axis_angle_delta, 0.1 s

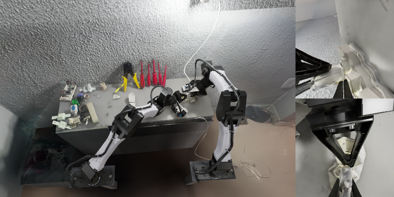R 435 -258 65, 4 36 -93, 97 19 11, 14. L 437 -223 44, 37 -88 -30, 6 34 -94, 0. Camera -113 31 996, 50 -2 -87, -5 -100 -1

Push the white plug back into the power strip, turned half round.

right position: -0.2 -0.3 -0.2; rotation: -0.97 0.18 0.15 1.2; gripper: 0.0
left position: -0.2 0.3 -1.3; rotation: 0.70 0.72 -0.01 1.4
